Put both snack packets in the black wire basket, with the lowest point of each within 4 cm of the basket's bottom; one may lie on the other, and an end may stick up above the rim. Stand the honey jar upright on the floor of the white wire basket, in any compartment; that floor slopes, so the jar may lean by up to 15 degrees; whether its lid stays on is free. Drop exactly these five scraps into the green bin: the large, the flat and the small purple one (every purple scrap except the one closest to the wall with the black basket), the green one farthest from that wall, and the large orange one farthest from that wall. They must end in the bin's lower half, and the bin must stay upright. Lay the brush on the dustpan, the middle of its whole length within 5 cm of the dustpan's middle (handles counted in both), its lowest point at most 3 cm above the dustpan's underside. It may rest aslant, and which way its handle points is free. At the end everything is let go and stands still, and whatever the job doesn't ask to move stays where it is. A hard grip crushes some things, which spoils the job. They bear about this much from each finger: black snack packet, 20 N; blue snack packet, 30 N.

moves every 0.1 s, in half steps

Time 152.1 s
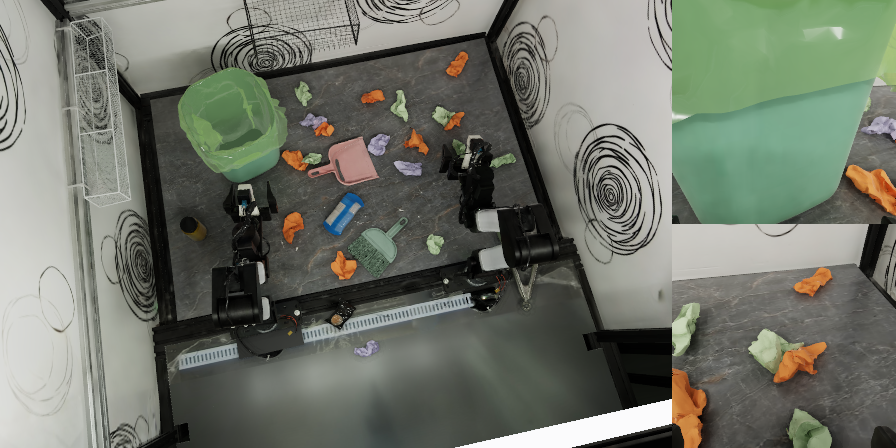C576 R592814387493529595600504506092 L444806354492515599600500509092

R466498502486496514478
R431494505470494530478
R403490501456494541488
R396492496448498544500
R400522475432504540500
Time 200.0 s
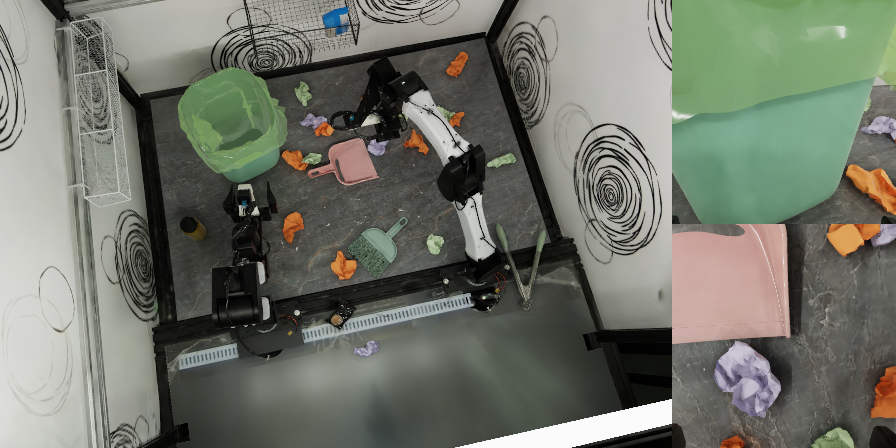C576 R529808399476597507472486595090 L444806354491515599600500509092

R562596472457458486500
R533562476472470494500
R508530483488482498500
R495510489496490503500
R493506491496494503500
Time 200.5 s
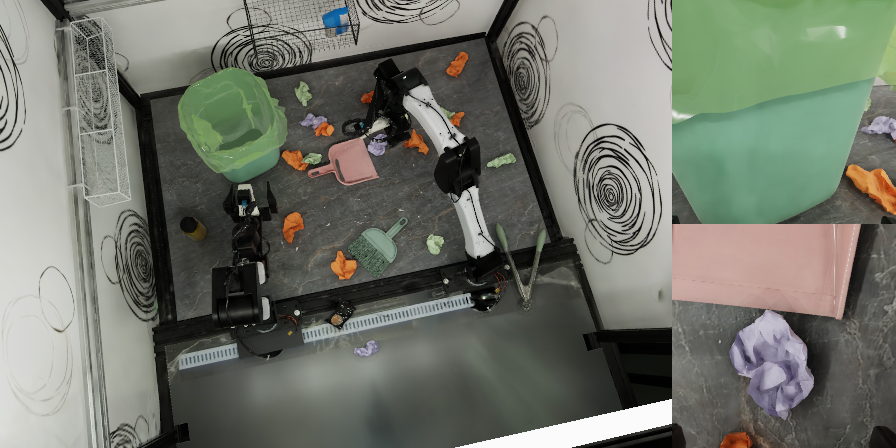C576 R537820399484598491457501590090 L444806354491515599600500509092

R493504491496496503500
R493502491496496503500
R493502491496498503500
R493502491496498503500
R493502491496498503500
R493502493496498503500
R493502491496498503500
R493502491496498503500
R493502493496498503500
R495502493496498503500
R495502493496498503500
R490544487495482505500
R486584482495468507500
R484602482495468507500
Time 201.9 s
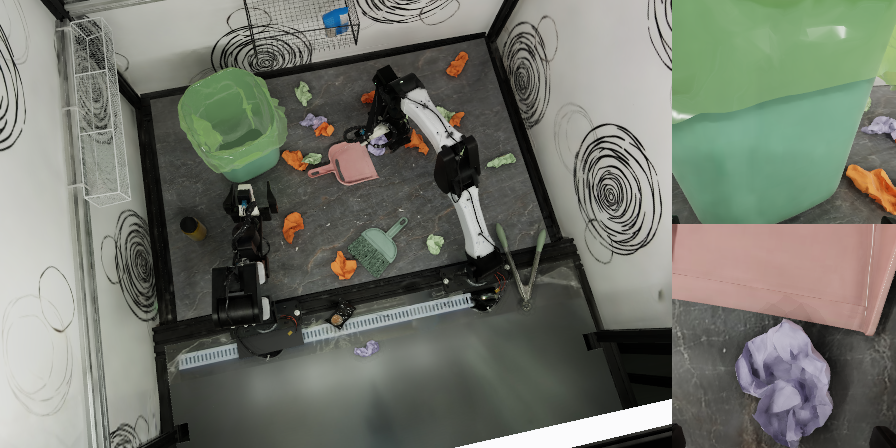C576 R538829396487598487450505587090 L444806354491515599600500509092

R477586493501474510500
R471566506502484512500
R475562505501492510500
R482546500497496508490
R491534493493498505490
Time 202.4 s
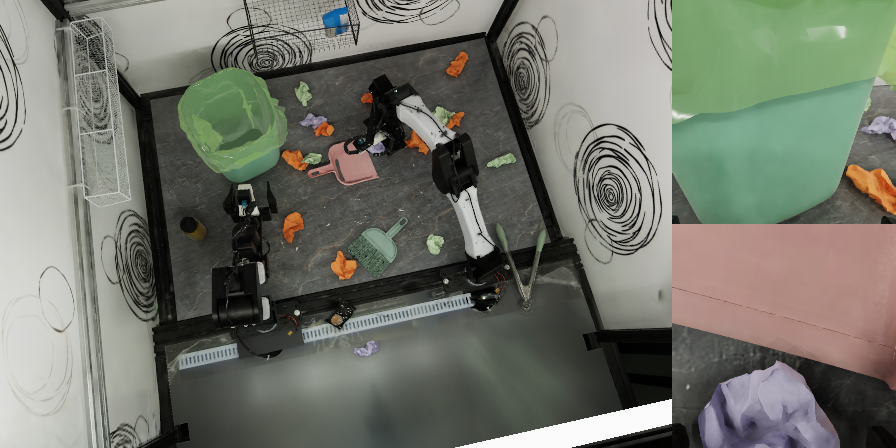C576 R536837397484598489443500582084 L444806354491515599600500509092

R493524491491500505460
R493522489492500503460
R493522489492500503460
R495522489492500503460
R495522489492500503460
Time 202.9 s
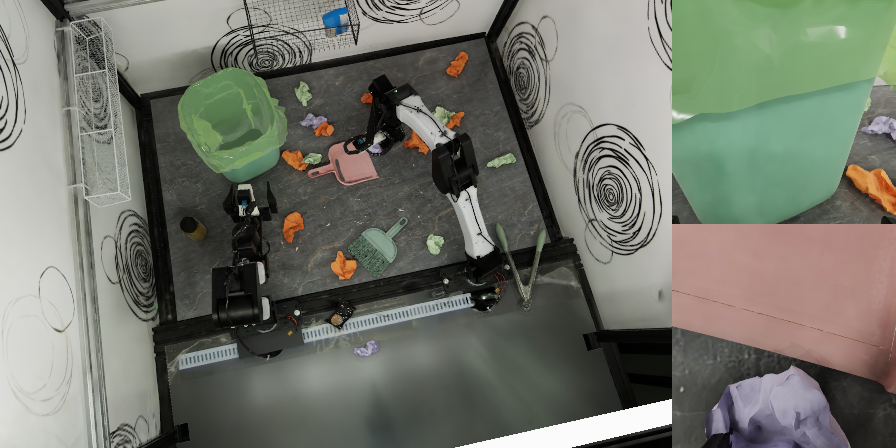C576 R535837397484598490443499582042 L444806354491515599600500509092

R496522487492500503460
R496522487492500503460
R496520487490500503490
R496518487490500503490
R496516487490500503490
R496514487490500503490
R498482484490500503490
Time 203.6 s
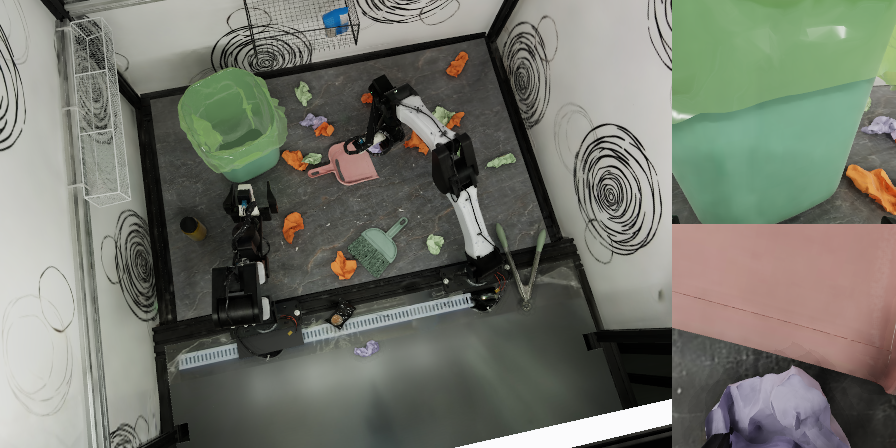C576 R535837397484598490443499582041 L444806354491515599600500509092

R501450480490500503490
R498418482490500503490
R498394484492500503490
R502422486494502501490
R506466483492502499490
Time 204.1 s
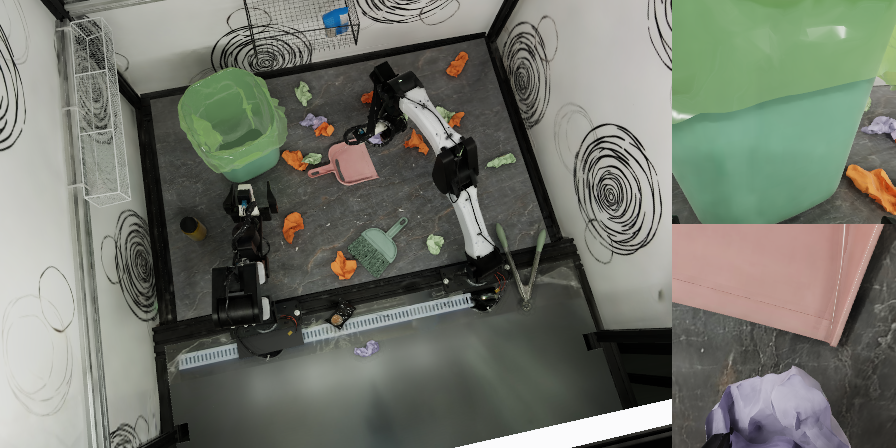C576 R534823399482598492443497582041 L444806354491515599600500509092

R511502475486502496490
R509504481490502497490
R506502485492502499490
R504502486492502499490
R504502488492502499490
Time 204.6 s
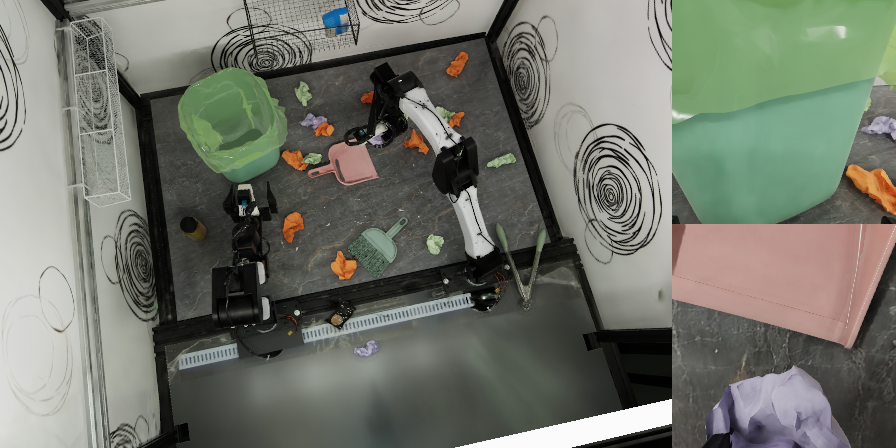C576 R535824398484598490443499582041 L444806354491515599600500509092

R503500490494502499490
R501500490494502499490
R501500492
R501500492
R501500492
R501500492
R501500494
R501500492
R501500494
R501500494
R501500494
R501500494
R480448497505510505490
R458398501515520510490
R421358516533528524490
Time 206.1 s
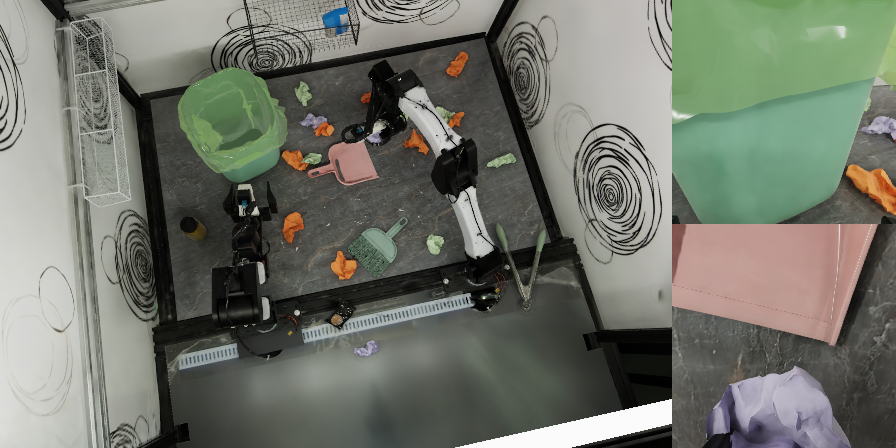C576 R532817398481598495447494585041 L444806354491515599600500509092

R398338525546534536490
R392334526547540544490
R386330536548544551490
R388340538543546556490
R388344538538544561490
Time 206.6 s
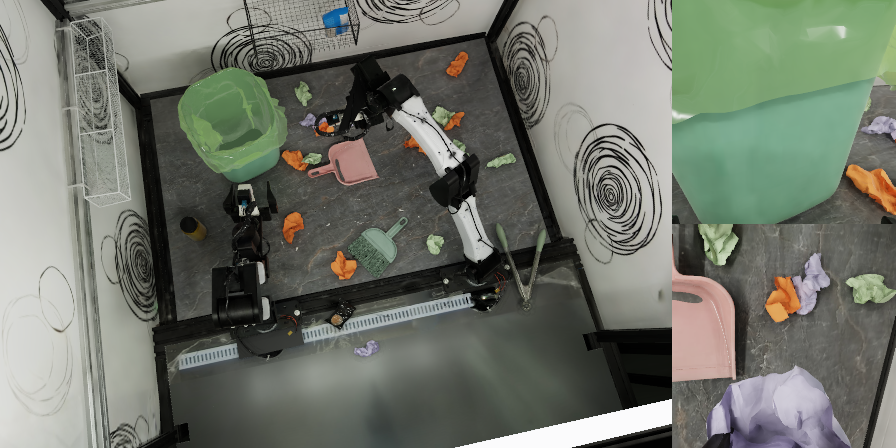C576 R511792400462589524469463587041 L444806354491515599600500509092

R387342530533542569490
R382332523532540577490
R377324516528536582490
R374322510523534588490
R372330506518530593490
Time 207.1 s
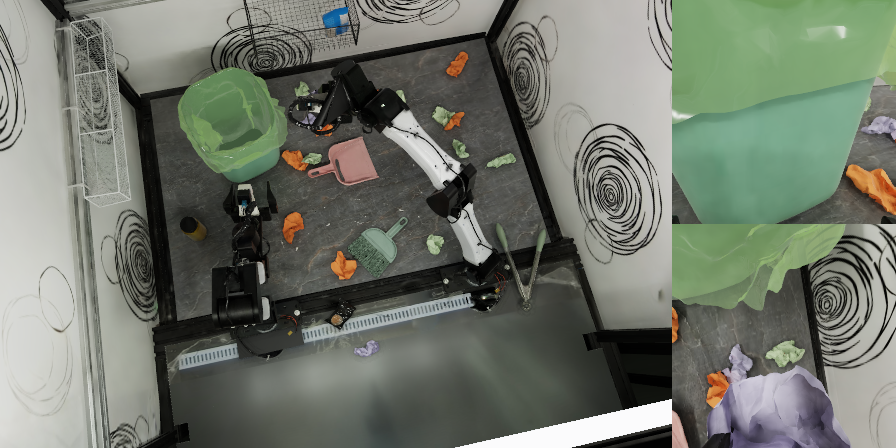C576 R489772400440567544503447585041 L444806354491515599600500509092

R372330504516526597490
R375340498511522600490
R378346494507518602490
R377372488501512601490
R377394486497508602490
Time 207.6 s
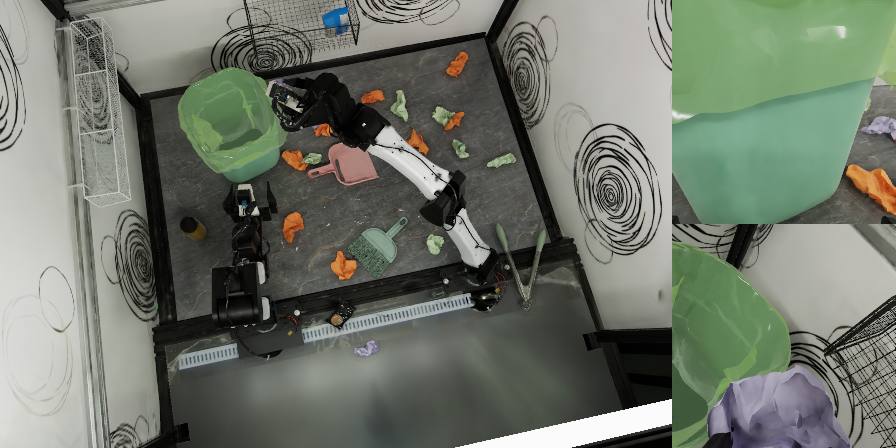C576 R465752394420530552536455581041 L444806354491515599600500509092

R373442481487502597490
R374474478482498592490
R398490479483496583490
R422484480486496575490
R457456488494498564490
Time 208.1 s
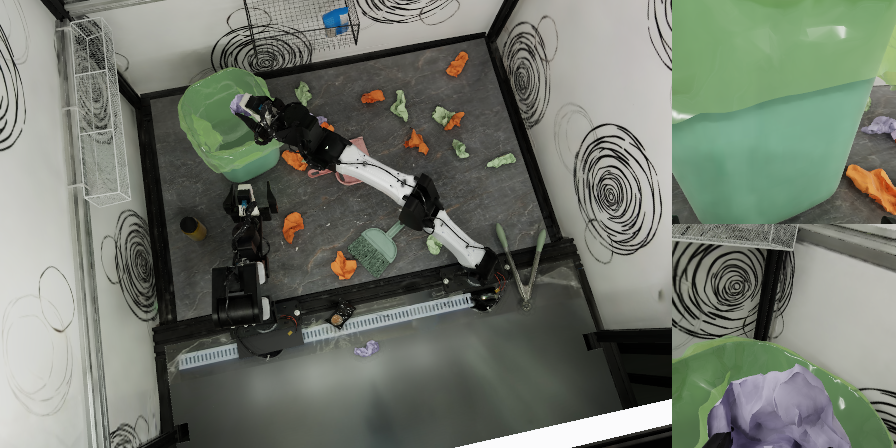C576 R442760388413506549547482586041 L444806354491515599600500509092

R479436493501500557490
R494450503501500536490
R501476508502500518490
R501486508501500510490
R501488508503500510490
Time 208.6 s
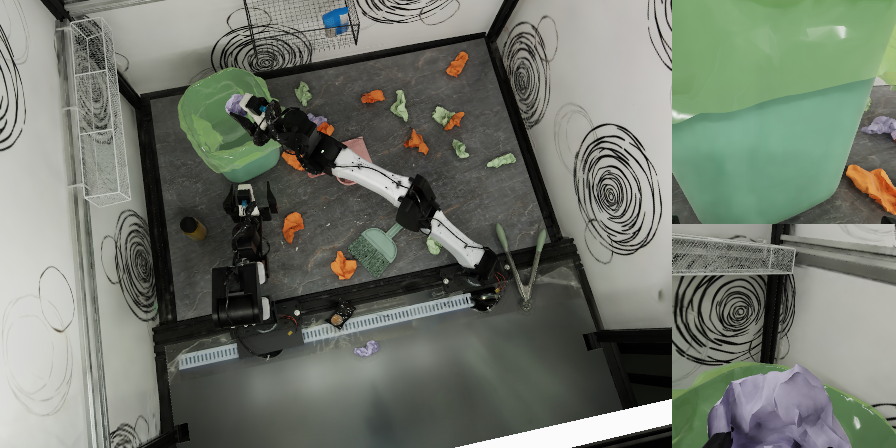C576 R440758387413498549549489587041 L444806354491515599600500509092

R501486508503500510490
R501486508503500510490
R501486508503500510540
R501486510503500510540
R501486508503500510534
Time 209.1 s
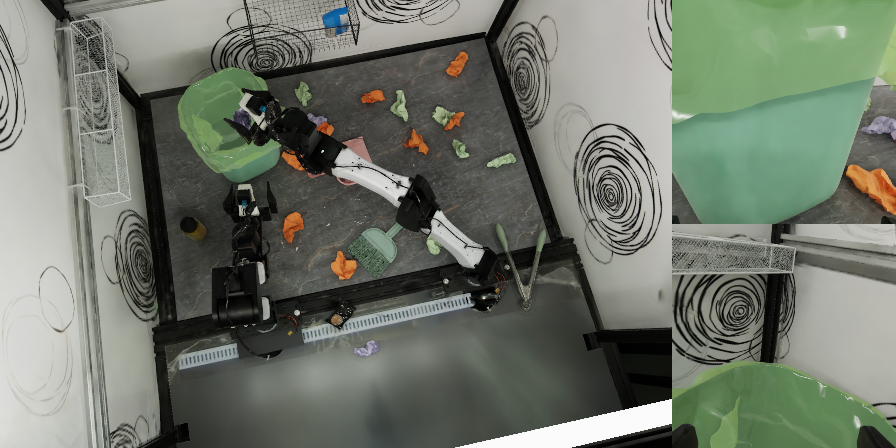C576 R440758387413498549549489587079 L444806354491515599600500509092

R501486508503500510500
R501484508503500510500
R501486508503500510500
R501484508503500510500
R501486508503500510500
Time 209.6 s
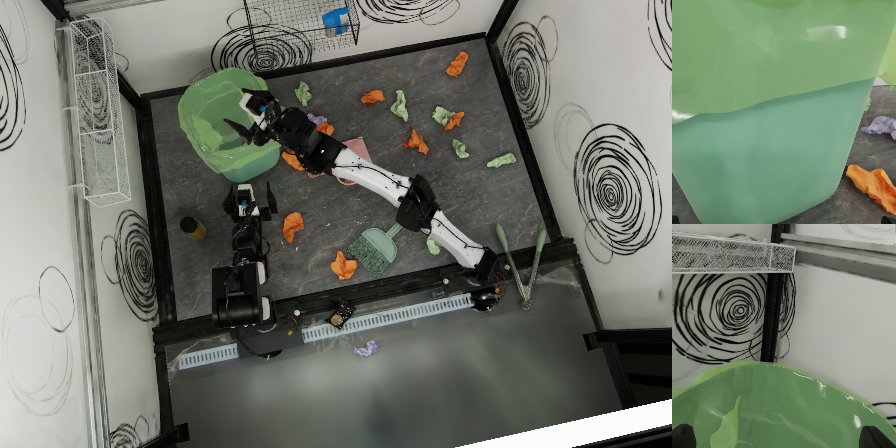C576 R440758387413499549549489587080 L444806354491515599600500509092

R501484508503500510500
R501484508503500510500
R501484508503500510500
R501484508502500512500
R501482508502500512500
R499484506502500512500
R499482504503500510500
R499482504505500511500
R499482506505500511500
R499484506505500511500
R499482506505500511500
R499482506505500511500
R499482506505500511500
R499482504505500511500
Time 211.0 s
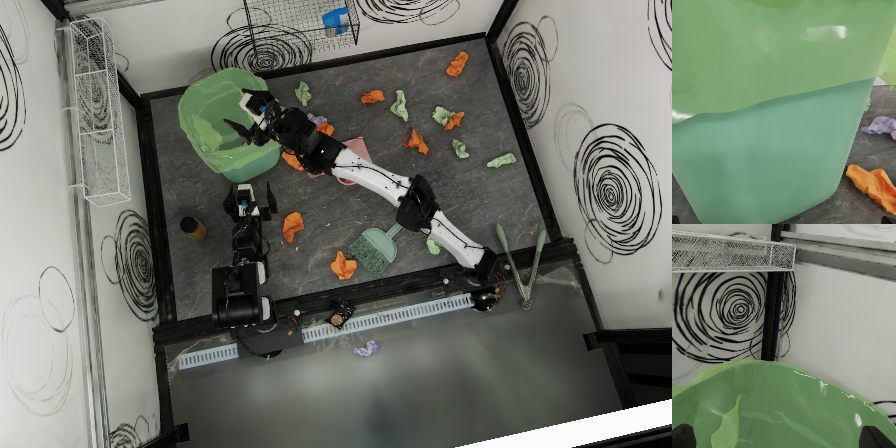C576 R440759387413499549549489587080 L444806354491515599600500509092

R499482504505500511500
R499482504503500510500
R499482504503500510500
R499482504503500510500
R501482504503500510500
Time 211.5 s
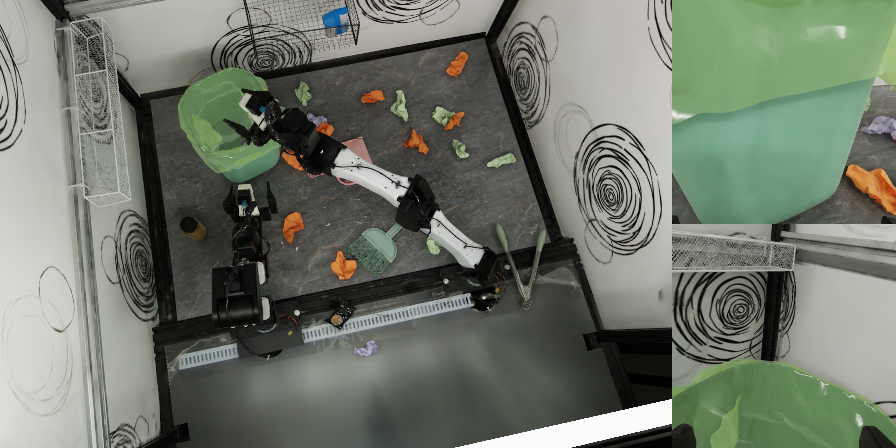C576 R440759387413499549549489587080 L444806354491515599600500509092

R502478502503500510500
R502478502505500511500
R502480502503500510500
R502480502503500508500
R502482502503500508500
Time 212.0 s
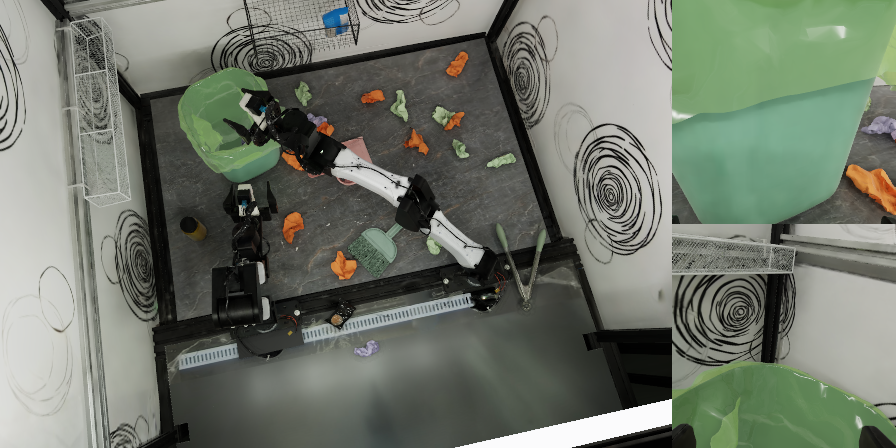C576 R440759387413498549549489587080 L444806354491515599600500509092

R502482502503500508500
R533474496499502508500
R566464488495502507500
R612464474484504498500
R650428465482506498500
R670428462475508493500
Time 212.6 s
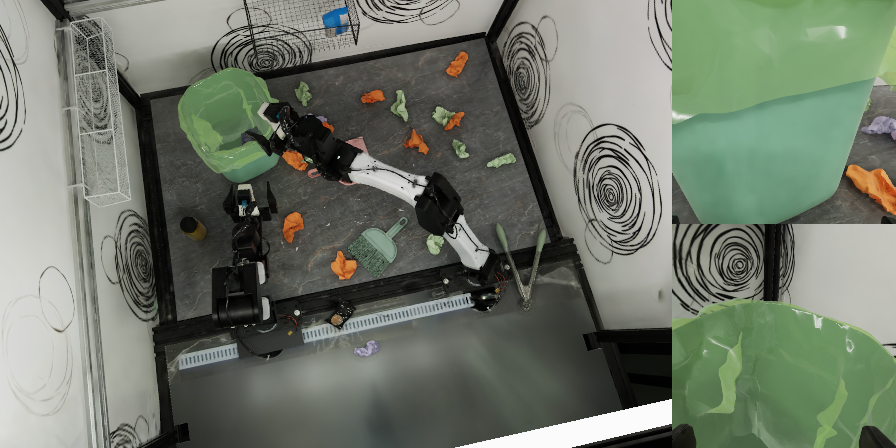C576 R452768384414513549549493587080 L444806354491515599600500509092

R675440456469510488500
R670472450464510483500
R665512445459510476500
R661548442452510469500
R659566440448512465500
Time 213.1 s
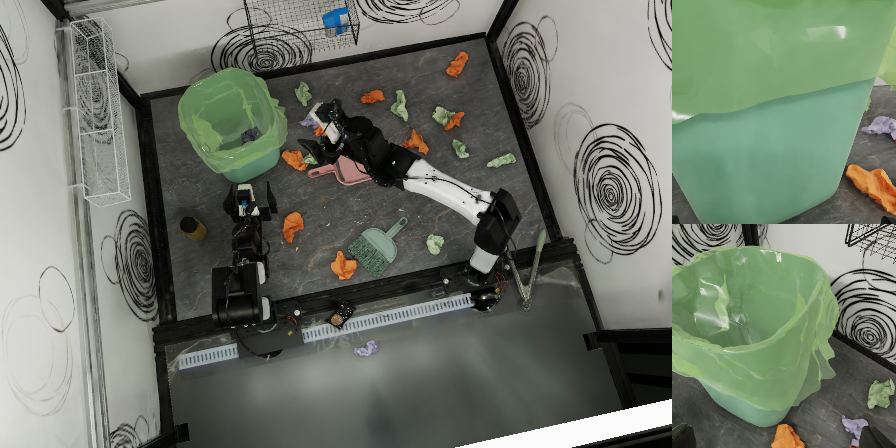C576 R489764374423537551557506582080 L444806354491515599600500509092

R658574434446514465500
R657578428444516462500
R655584421442518462500
R656588417440520462500
R657598412437522459500
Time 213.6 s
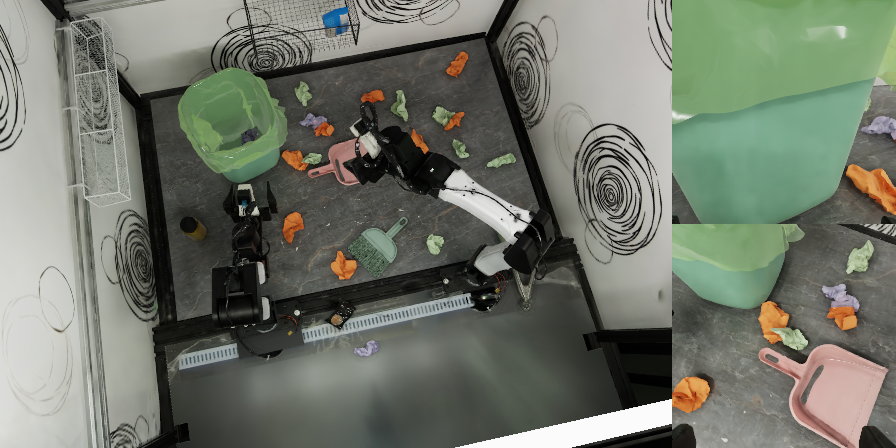C576 R517777362441569542568516571080 L444806354491515599600500509092

R655600407435524457500
R652602401435526457500
R653604395435528457500
R651604391435530455500
R648598388435532455500
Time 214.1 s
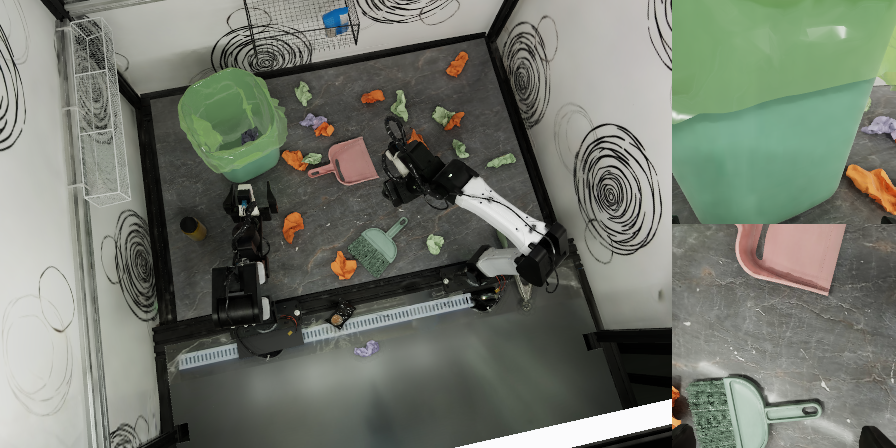C576 R545796347468593520584518551080 L444806354491515599600500509092

R642594383435534455500
R641592379435534453500
R633586374437534454500
R627580375441534454500
R609566387449530459500
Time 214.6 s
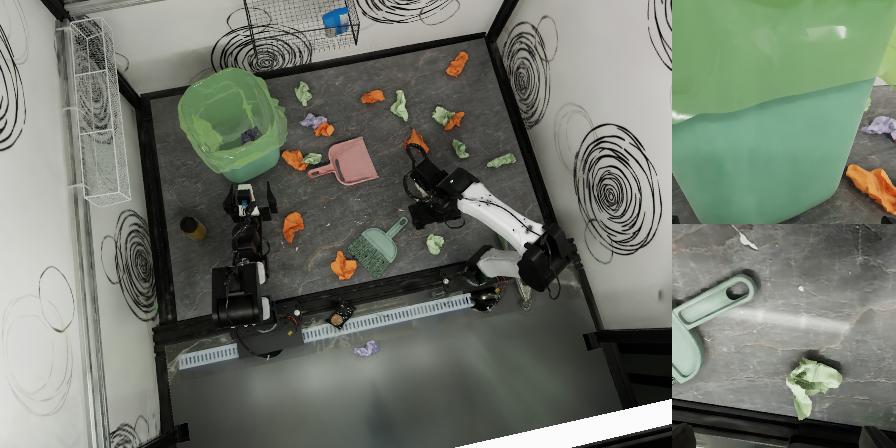C576 R568814328497599490596506528080 L444806354491515599600500509092

R594552399454528464500
R551530446476516481500
R518516482493506493500
R505506495
R507504493
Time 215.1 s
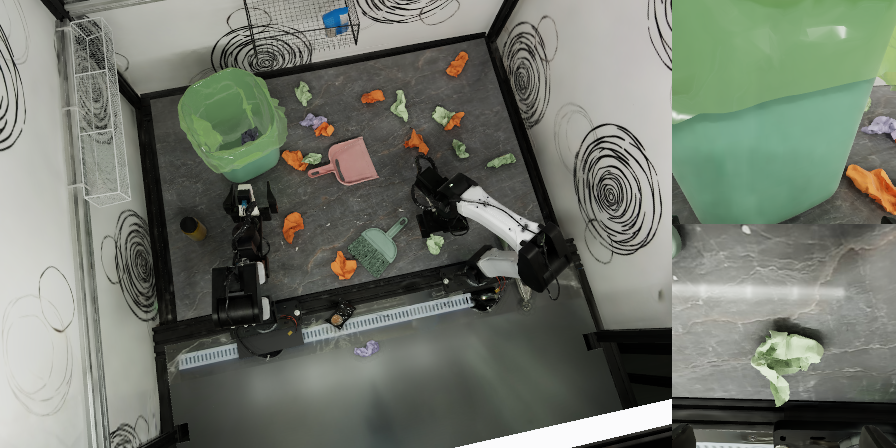C576 R574819323503598482598501521080 L444806354491515599600500509092

R512502487495500495500
R516502484493500495500
R516502484493500493500
R516502482493500493500
R516502482493500493500
R516502482493500493500
R518502482493500493500
R518502482493500493500
R518502482491502493500
R519502480491500493500
R519502480491500493500
R525542475489500491500
R532582470486500486500
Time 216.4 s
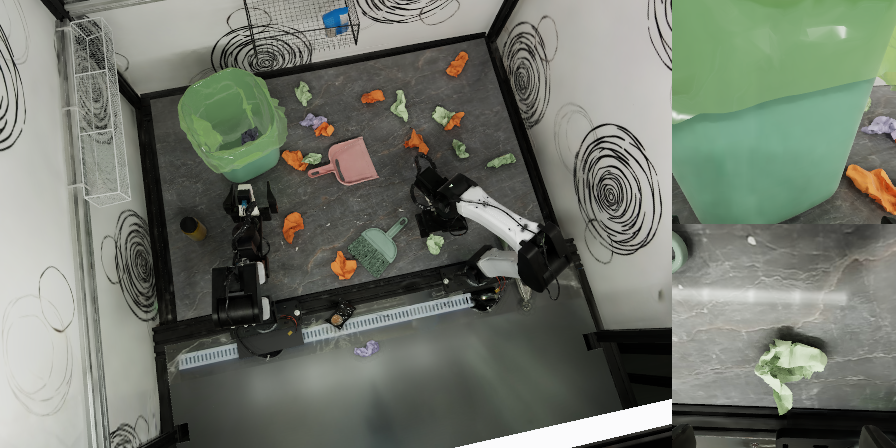C576 R573820324502599483598502521080 L444806354491515599600500509092

R532600470484500486500
R521594479489500491500
R507570493
R505558495
R505534495498500500492
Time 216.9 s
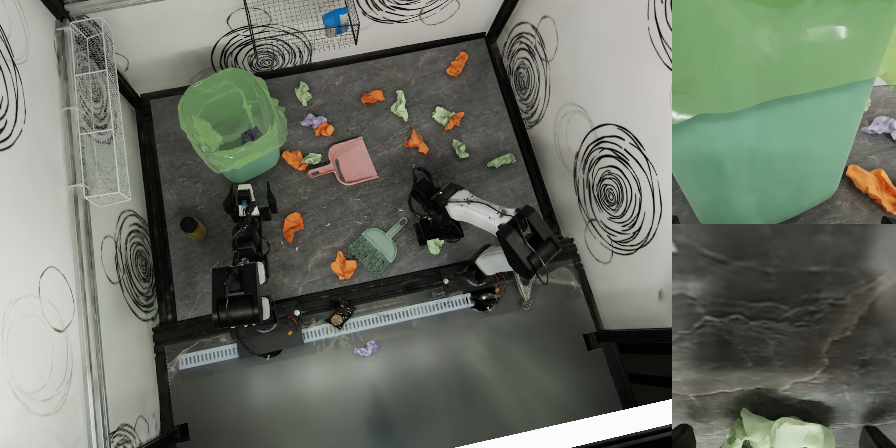C576 R575837321506598479598499521079 L444806354491515599600500509092

R509514491496500497492
R512502487495500495460
R514502484495500495460
R516502484493500495460
R516502482493500493461
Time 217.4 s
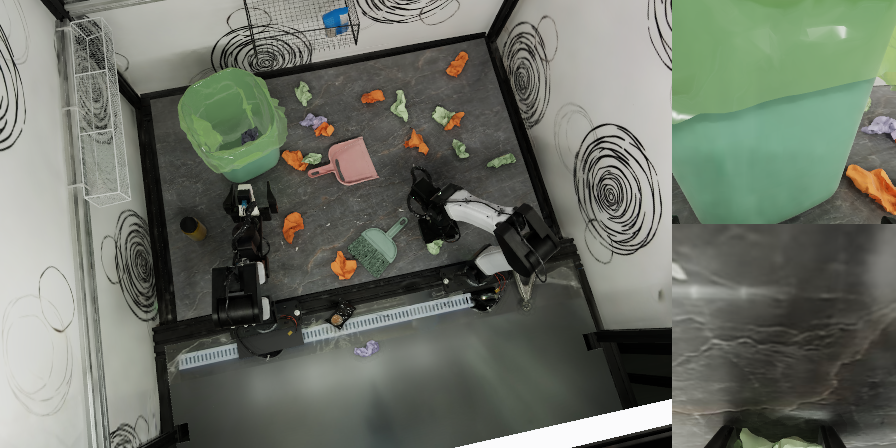C576 R575838322505598480598500521039 L444806354491515599600500509092

R516502482493500493461
R516502482493500493461
R518500482493500493490
R516500482493500493490
R516498482493500493490
R516496482493500493490
R519464480493502493490
R521432481493502495490
R519400480493502495490
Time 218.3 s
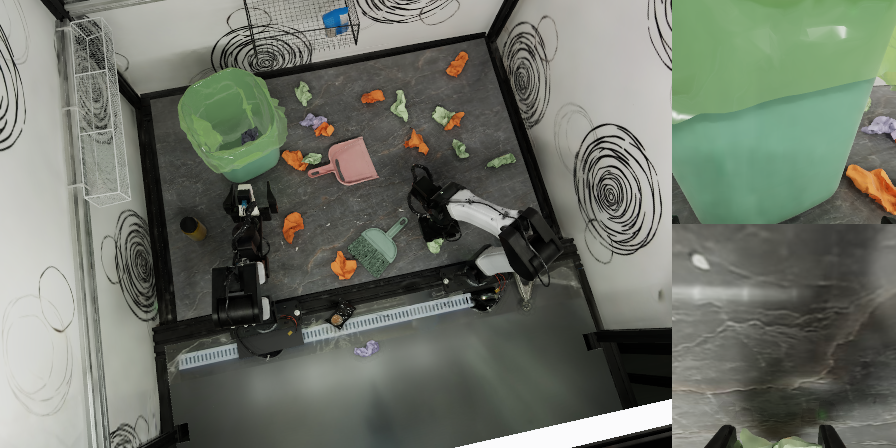C576 R574833323503598482598501520039 L444806354491515599600500509092

R521384477491500493490
R523426475489500491490
R523470475489500491490
R526498469487500488490
R524502473487500488490
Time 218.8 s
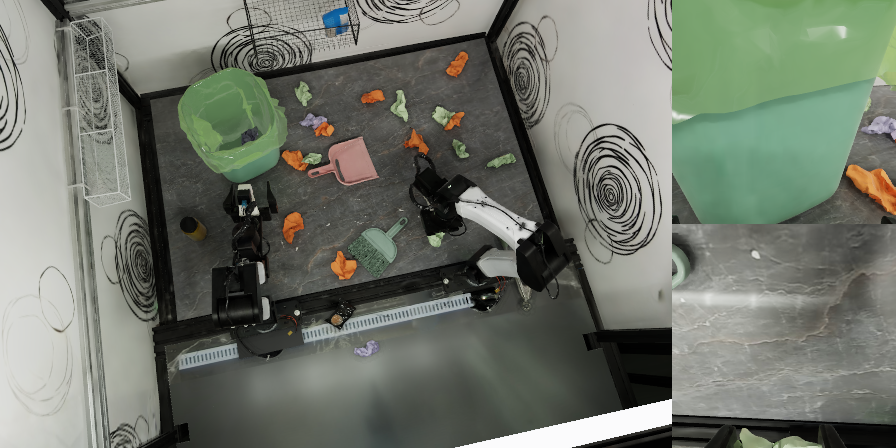C576 R572822325500599485598503521039 L444806354491515599600500509092

R524502473487500490490
R525502475487500490490
R525502475489500491490
R524502473489500491490
R524502473487500490490
R524502473487500490490
R524502473489500491490
R524502473489500491490
R524502473487500490490
R523502475487500490490
R523502475489500491490
R512458485493494493490
R498412498497488496490
R461388533511482508490
R436390556522474517490
R419410564528472520490
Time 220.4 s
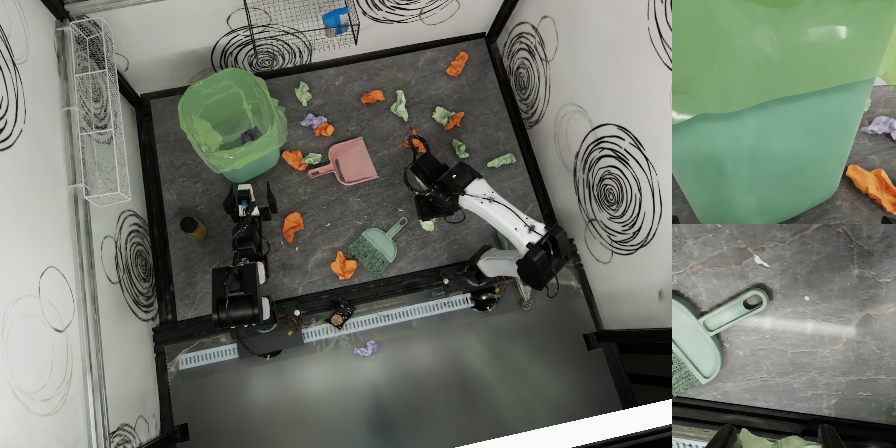C576 R562805334490599497596510528039 L444806354491515599600500509092

R408420573532470520490
R395418581537472525490
R383412590544474532490
R377406591548474534490
R374404588548474534490
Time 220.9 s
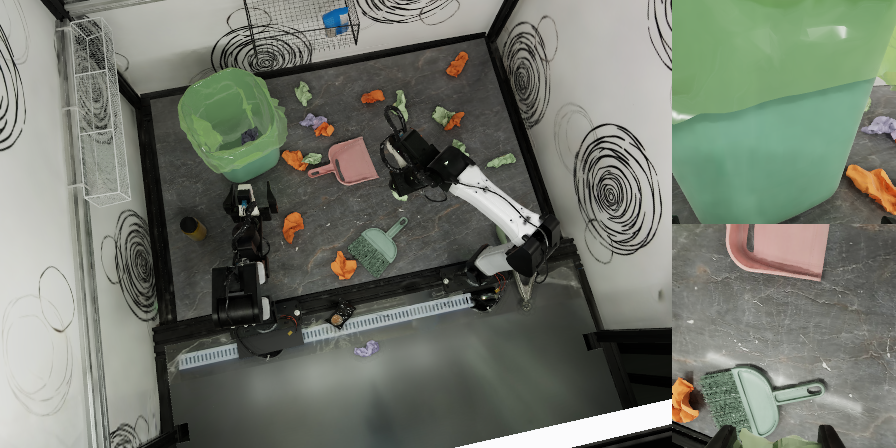C576 R540787351469593519587519546039 L444806354491515599600500509092

R368402588550476535490
R364402585550476537490
R360400581552478537490
R356398580551480539490
R353394576553480541490
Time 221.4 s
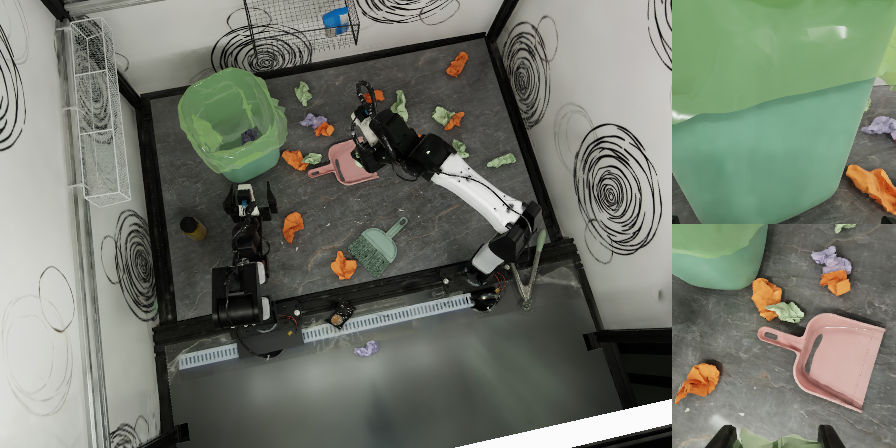C576 R514771366446576537575522563039 L444806354491515599600500509092

R349392575555482541490
R346394571557482544490
R342392566559484546490
R341396560560486548490
R337396557560486552490
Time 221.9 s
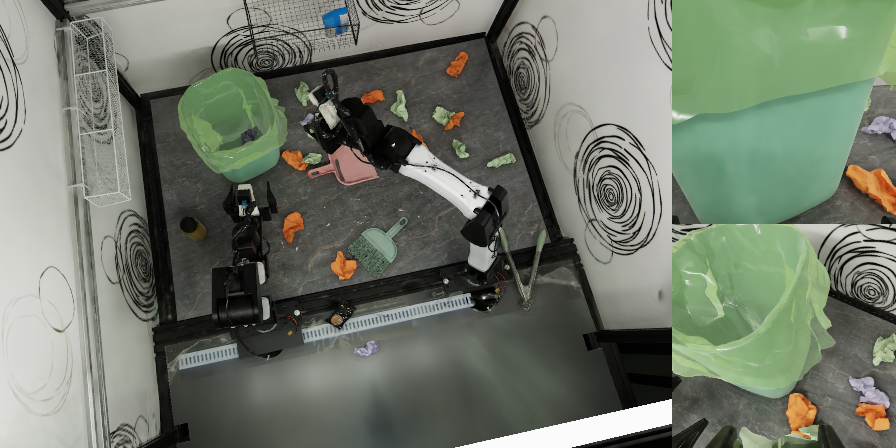C576 R484759378427549548562518576039 L444806354491515599600500509092

R334406551561488554490
R335414547561490556490
R342440538559492556490
R349458529557492558490
R383464519548496551490
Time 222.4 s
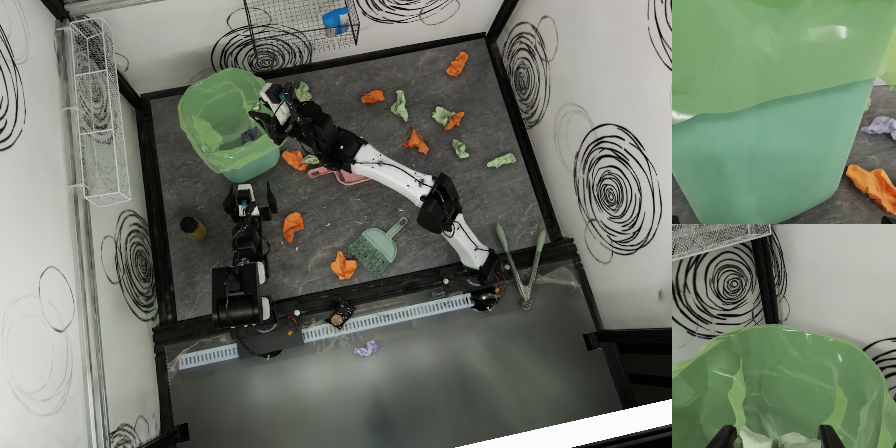C576 R450759387415513551552510585039 L444806354491515599600500509092

R412458513541498544490
R451444506532500536490
R473428503526500532490
R494442499516500520490
R502464498507498509490
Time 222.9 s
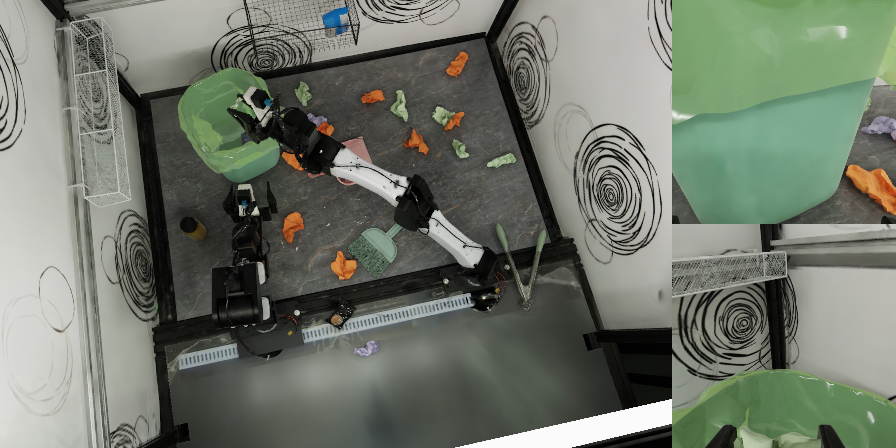C576 R440758389413495550549506587038 L444806354491515599600500509092

R502484498
R502486498
R504486501
R504486499
R502486498502498502540
R502486498502498502540
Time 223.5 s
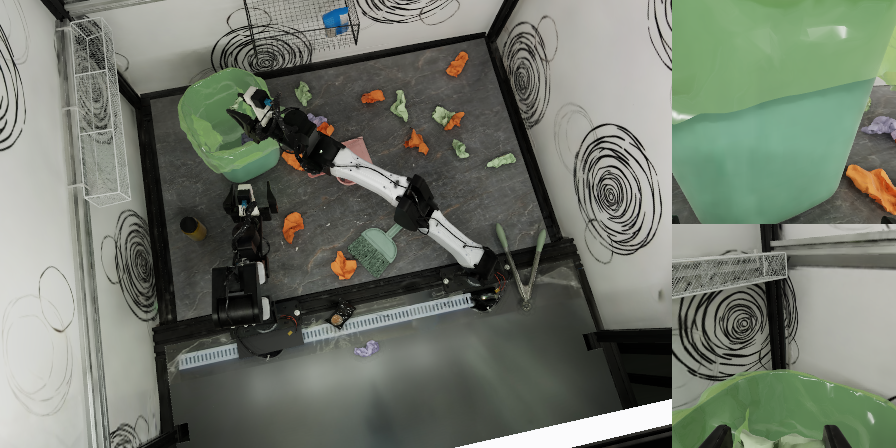C576 R440758389413495550549506587060 L444806354491515599600500509092

R502486498504498503537
R502482498504498503505
R502482498
R502482498
R504480499
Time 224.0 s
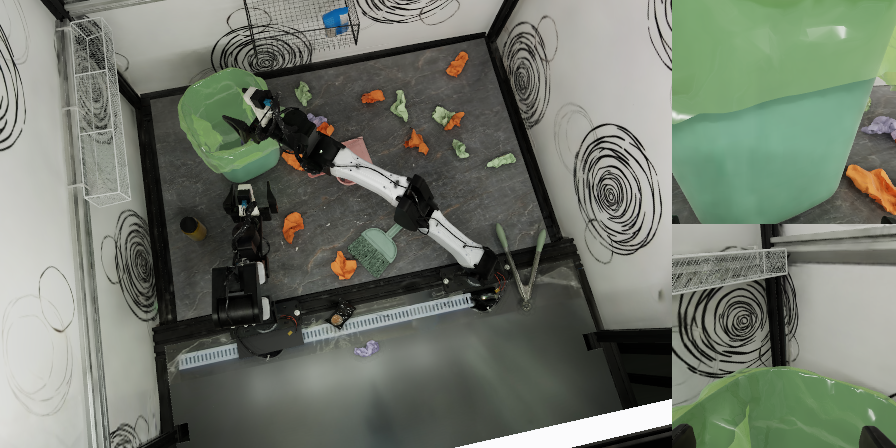C576 R440759389413496550549506587080 L444806354491515599600500509092

R502480498503498504500
R502480498503498504500
R502480498503500504500
R502480498503500504500
R504480499503500504500
R504480501503500504500
R504480501503500504500
R504480499503500504500
R504480499503500504500
R504480501503500504500
R504480501503500504500
R504480499503500504500
R504480501503500504500
R504480501503500504500
R504480499503500504500
R504480499503500504500
R535466480482500500465
R568452460460500495465
R596436442442504493482
R614388430439508500500
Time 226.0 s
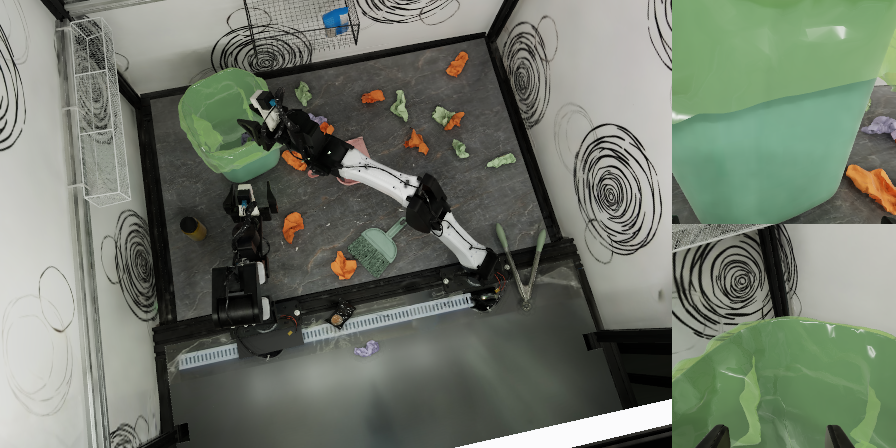C576 R445766385414514549551516585046 L444806354491515599600500509092

R616400426437514502500
R615450426432518495500
R610516430427520484500
R610558434424524478500
R613578434424528476500
